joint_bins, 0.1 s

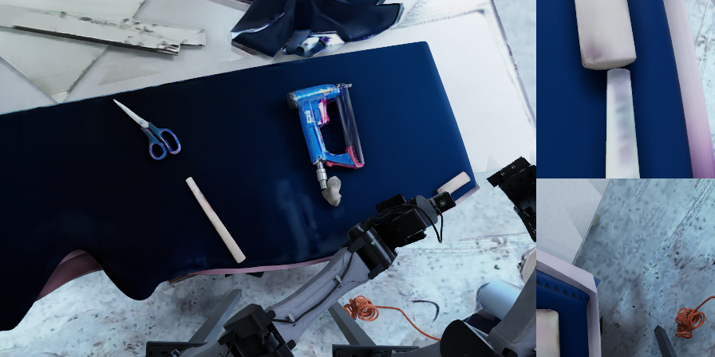R joints -27 118 130 -84 10 26, 385 -460 236, 18 -28 -94, -82 -57 1, 91. L joints -54 140 126 -32 8 5, 362 -302 116, 30 -62 -72, -89 -45 2, 15. Camera 304 3 931, 16 4 -99, 1 -100 -3

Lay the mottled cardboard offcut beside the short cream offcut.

128 128 128 128 128 128 254 128 128 128 128 128 128 0
